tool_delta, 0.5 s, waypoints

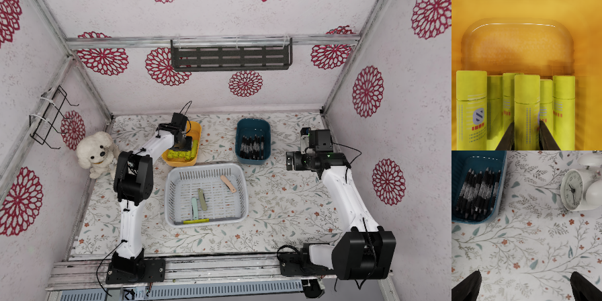R 289 756 464, -2 83 56, 100 -1 5, 91. L -189 908 627, 4 91 40, 100 -1 -8, 23. Camera 951, 1 83 55, 100 -1 0

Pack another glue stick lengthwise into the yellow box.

R500499499500500500501 L505501504500503501515
